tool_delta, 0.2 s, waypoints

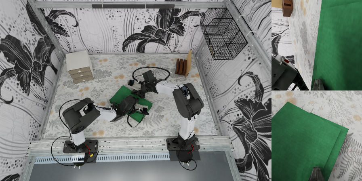R -6 878 490, -73 68 8, 12 1 99, 0. L 27 881 442, 52 51 69, -19 85 -49, 0. Camera 936, 1 87 50, 100 -2 0

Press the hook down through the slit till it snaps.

R500499501499500499500 L500497503502501499500
